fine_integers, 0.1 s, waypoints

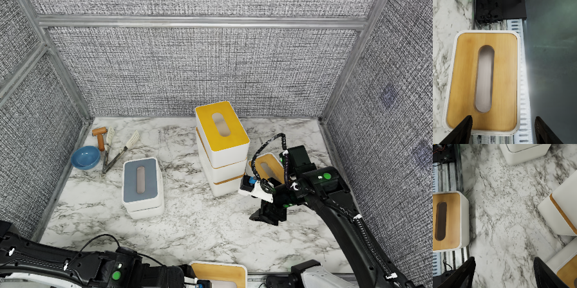R 175 -158 219, 11 60 -79, 98 -19 0, 67. L -28 14 118, -3 -60 -80, -100 7 -1, 68. Camera -137 -43 881, 63 -1 -77, 0 -100 1
17474,-15758,21919,-20367,-16799,-6842,6679,-2803,1437,11785,17835,-19139,6045,6805

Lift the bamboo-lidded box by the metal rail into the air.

17475,-15759,21919,-20285,-16850,-6690,6628,-3400,66,10089,17734,-19068,5992,6864
